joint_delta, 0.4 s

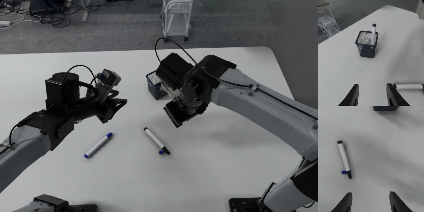R joints 45 102 92 -72 4 13, 267 -63 153, 15 7 -99, 52 -86 2, 57. L joints -17 72 43 -6 28 18, 326 129 169, 55 -65 -52, -76 -65 1, 42. Camera -2 16 698, 49 -2 -87, -4 -100 0

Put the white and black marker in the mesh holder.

R549608594492483506499 L557368447411513522499
